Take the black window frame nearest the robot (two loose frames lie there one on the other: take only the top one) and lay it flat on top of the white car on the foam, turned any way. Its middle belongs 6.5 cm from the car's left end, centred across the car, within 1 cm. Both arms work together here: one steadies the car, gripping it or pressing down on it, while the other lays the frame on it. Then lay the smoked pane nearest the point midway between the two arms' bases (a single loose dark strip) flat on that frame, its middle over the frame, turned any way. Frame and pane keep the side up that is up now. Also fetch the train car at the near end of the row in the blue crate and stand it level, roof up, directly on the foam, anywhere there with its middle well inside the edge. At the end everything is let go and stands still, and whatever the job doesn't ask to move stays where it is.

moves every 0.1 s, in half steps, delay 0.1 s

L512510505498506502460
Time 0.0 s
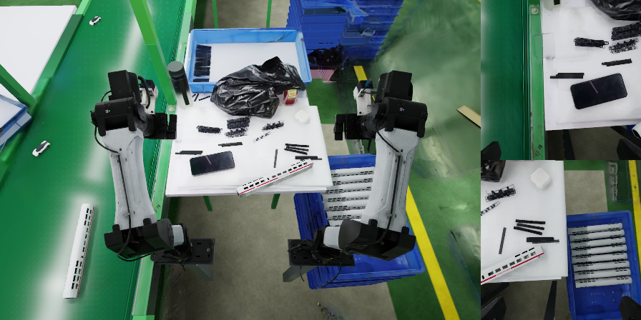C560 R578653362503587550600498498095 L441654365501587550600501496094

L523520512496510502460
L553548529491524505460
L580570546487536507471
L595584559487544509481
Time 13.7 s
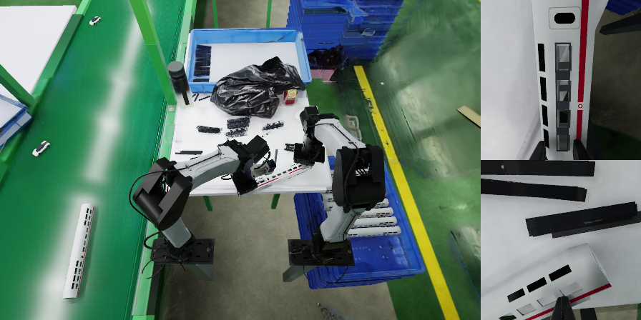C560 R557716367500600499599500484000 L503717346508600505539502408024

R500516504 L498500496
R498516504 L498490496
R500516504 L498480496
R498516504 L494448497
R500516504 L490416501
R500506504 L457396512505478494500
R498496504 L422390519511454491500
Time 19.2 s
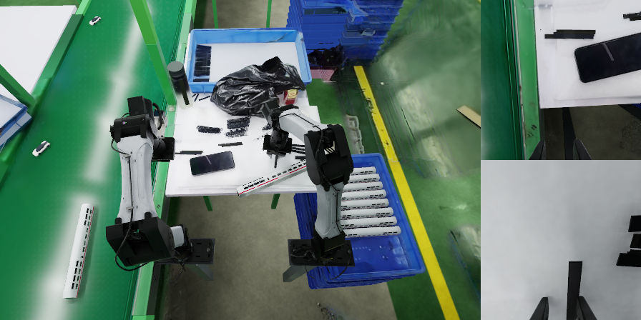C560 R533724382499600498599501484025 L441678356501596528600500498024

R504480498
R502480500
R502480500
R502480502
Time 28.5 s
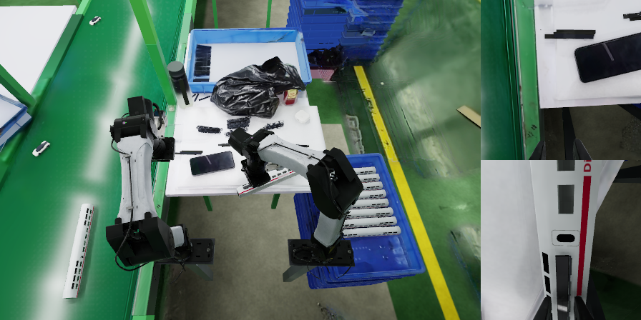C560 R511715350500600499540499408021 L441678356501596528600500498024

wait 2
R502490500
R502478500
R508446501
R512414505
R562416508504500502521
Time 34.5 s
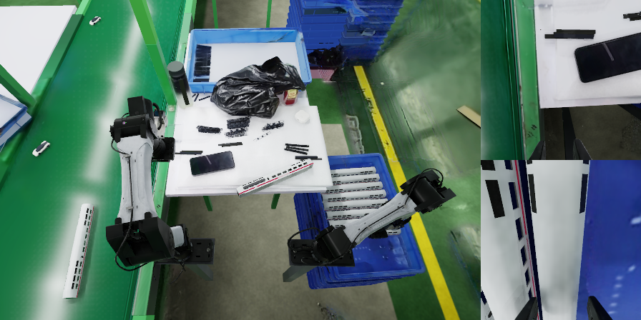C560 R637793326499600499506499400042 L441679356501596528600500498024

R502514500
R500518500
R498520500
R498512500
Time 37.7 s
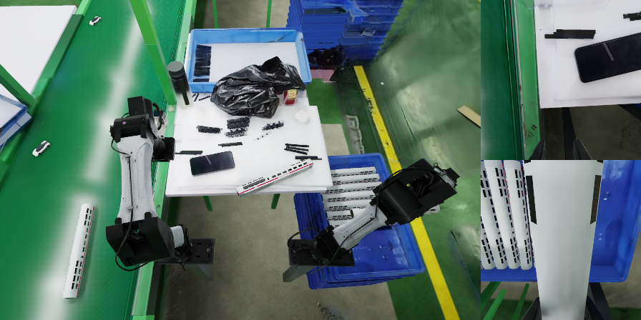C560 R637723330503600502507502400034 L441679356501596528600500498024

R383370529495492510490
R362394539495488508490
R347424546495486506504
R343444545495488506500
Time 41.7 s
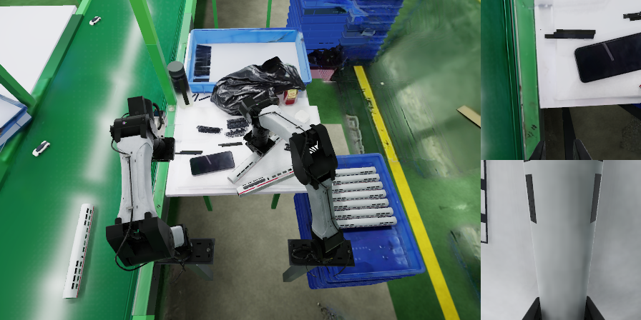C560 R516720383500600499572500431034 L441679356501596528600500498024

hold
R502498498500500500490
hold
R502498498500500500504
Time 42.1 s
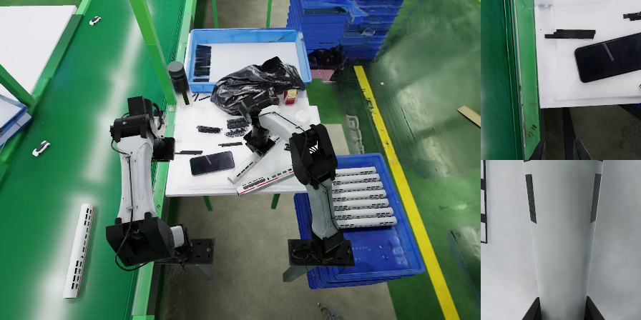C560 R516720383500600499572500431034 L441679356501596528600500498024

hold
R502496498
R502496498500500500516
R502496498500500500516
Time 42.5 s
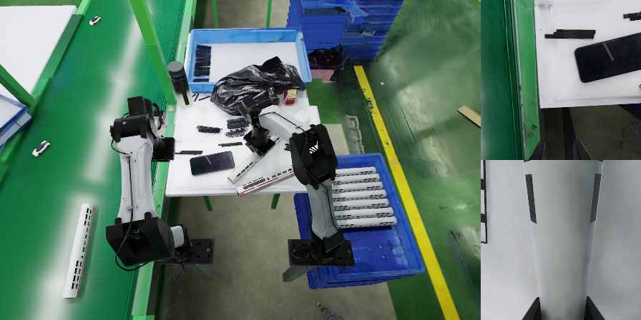C560 R516720383500600499572500431038 L441679356501596528600500498024

R500496500500500500512
R497492506
R497492506
R495492508
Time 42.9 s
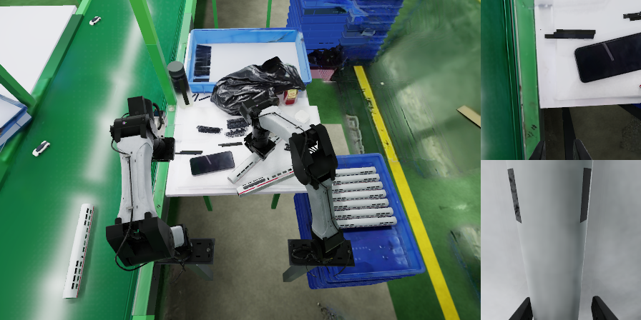C560 R516721382500600498572498431049 L441679356501596528600500498024

R495480508
R497470508
R498442504
R500418500
R512392477
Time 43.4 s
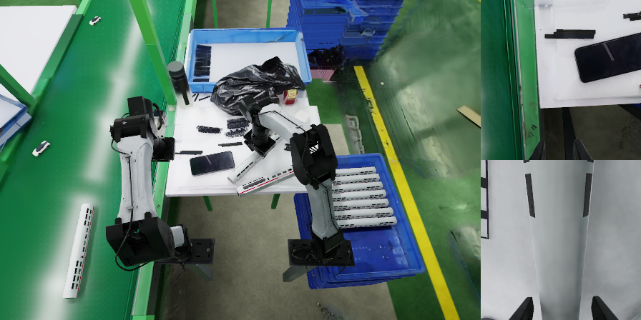C560 R516716383500600499572499431049 L441679356501596528600500498024

R525378454
R537386433
R539398429
R532430443
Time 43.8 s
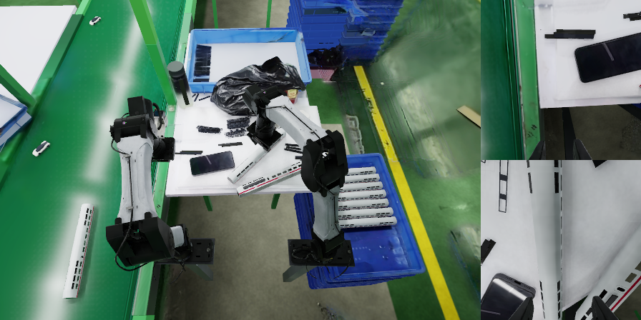C560 R520696376498600502572502431049 L441679356501596528600500498024

R524458456494500495500
R514484475494500497500
R507496487
R503498494
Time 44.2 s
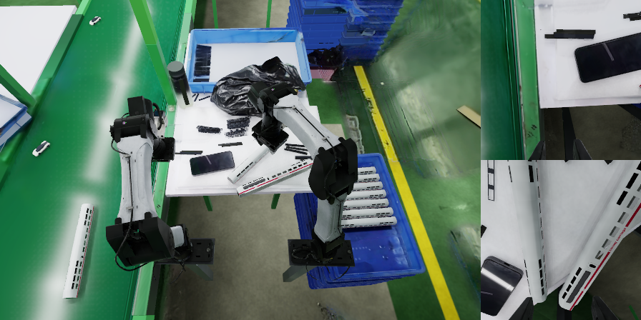C560 R522691371500600500572500431049 L441679356501596528600500498024

hold
hold
hold
hold
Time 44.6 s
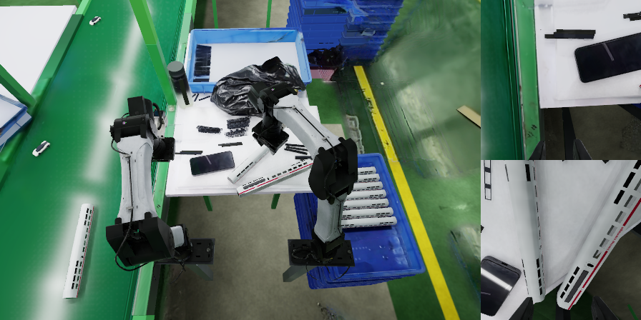C560 R523691371500600499572500431049 L441679356501596528600500498024

hold
hold
hold
hold
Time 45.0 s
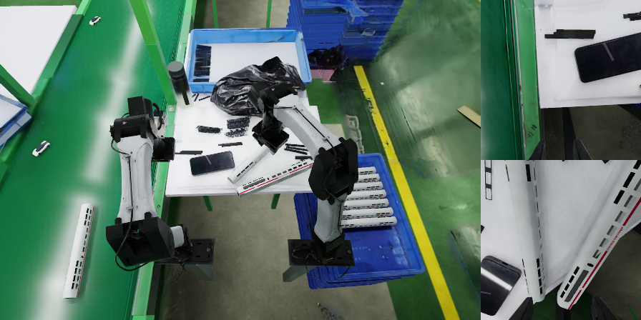C560 R523691371500600499572500431049 L441679356501596528600500498024

hold
hold
hold
hold
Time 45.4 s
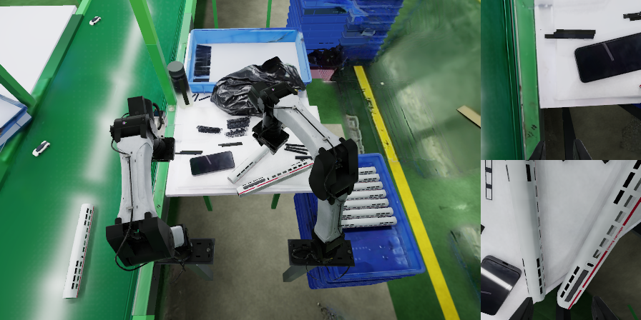C560 R523691371500600500572500431049 L441679356501596528600500498024

hold
hold
hold
hold
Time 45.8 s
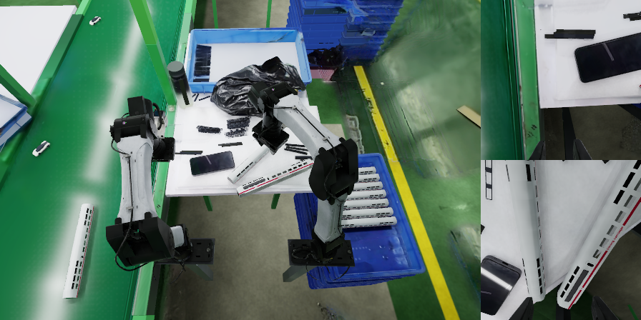C560 R523691371500600499572500431049 L441679356501596528600500498024

done
